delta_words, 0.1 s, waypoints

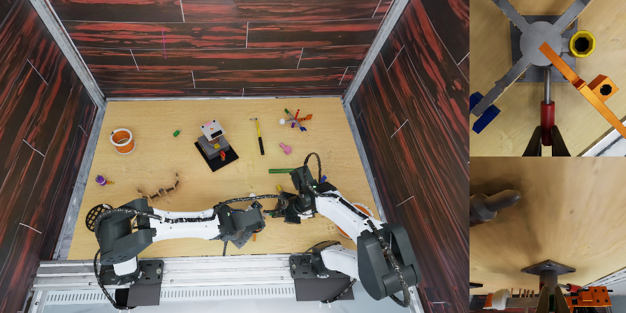R 154 890 282, -51 86 0, 1 0 -100, 6. L 29 899 223, 19 96 18, 71 -1 -70, 12. Camera 936, 1 86 50, 100 -1 0

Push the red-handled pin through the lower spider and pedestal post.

R near 1 tipnear 1 close 6 L right 1 up 3 away 4 tipaway 1 ccw 1 close 12
